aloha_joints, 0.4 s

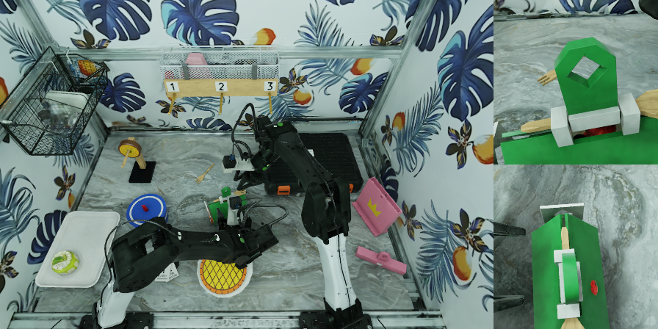R joints 23 129 124 -78 -38 -83, 388 -35 162, -17 62 -77, 96 28 2, 35. L joints -59 120 74 -23 -74 -58, 320 5 103, 91 32 -26, 29 -94 -17, 51. Camera -127 -58 898, 63 0 -78, -1 -100 0
[-1.026, 2.099, 1.292, -0.407, -1.289, -1.010, 0.54, 0.394, 2.251, 2.167, -1.370, -0.661, -1.446, 0.38]

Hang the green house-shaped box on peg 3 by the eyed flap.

[-1.006, 1.693, 1.043, -0.406, -1.102, -0.873, 0.55, 0.398, 1.954, 1.802, -0.967, -0.653, -1.067, 0.56]
